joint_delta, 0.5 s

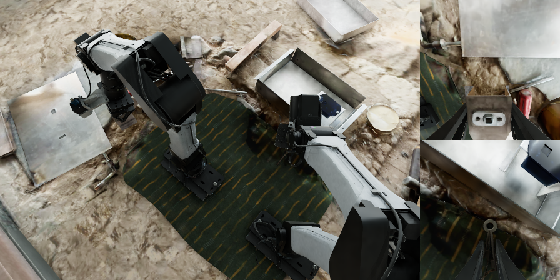R joints 38 79 41 -27 12 9, 258 -11 45, 46 9 -89, 42 -90 12, 22. L joints 88 88 61 -58 -14 -75, -32 448 71, -25 9 -96, 30 95 1, 60. Camera -118 0 688, 29 25 -92, 65 -76 0

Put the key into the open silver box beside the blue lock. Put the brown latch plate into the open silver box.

R497437663275497609478 L485439599351509593459
